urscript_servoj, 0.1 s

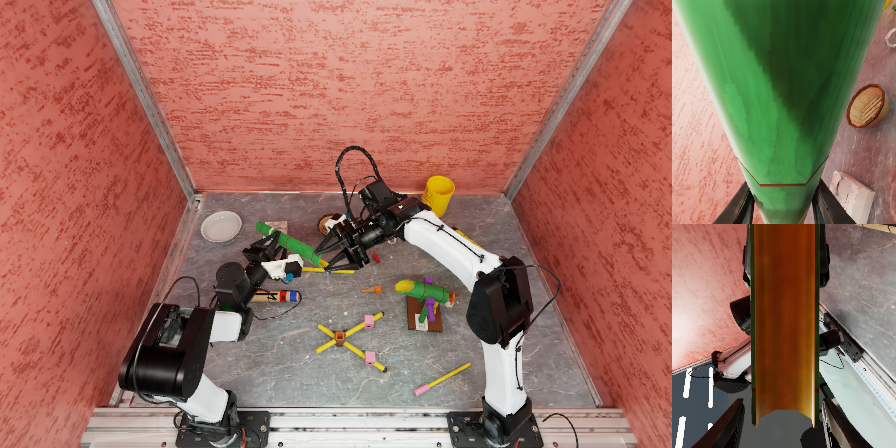R joints 33 118 108 -50 -74 46, 297 81 253, -41 88 -26, -15 -34 -93, 52. L joints -7 90 23 70 20 66, 395 199 191, 89 -45 3, -14 -35 -92, 40. Camera -116 61 883, 63 -1 -77, 0 -100 1
servoj([0.5686, 2.0675, 1.8802, -0.8755, -1.2850, 0.8051]) # right
rq_move(113) # right
servoj([-0.1189, 1.5782, 0.4082, 1.2190, 0.3433, 1.1582]) # left
rq_move(148) # left

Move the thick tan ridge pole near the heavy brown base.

servoj([0.5688, 2.0654, 1.8734, -0.8359, -1.2621, 0.8312]) # right
rq_move(133) # right
rq_move(255) # left
